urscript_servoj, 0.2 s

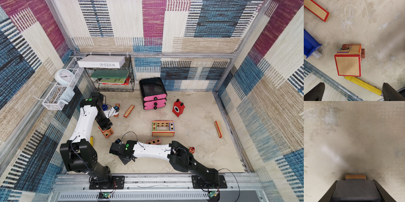R joints 77 139 118 -57 9 33, 145 194 23, 19 17 -97, 68 -73 0, 51. L joints 6 90 86 -77 -2 57, 307 340 172, 13 4 -99, -77 -63 -12, 85. Camera -105 47 911, 63 -1 -78, -1 -100 1
servoj([1.3433, 2.4173, 2.0587, -1.0013, 0.1568, 0.5778]) # right
rq_move(108) # right
servoj([0.1076, 1.5794, 1.4977, -1.3458, -0.0269, 0.9967]) # left
rq_move(13) # left

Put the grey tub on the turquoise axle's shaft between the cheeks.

servoj([1.3436, 2.4173, 2.0656, -1.0048, 0.1568, 0.5781]) # right
rq_move(225) # right
rq_move(11) # left
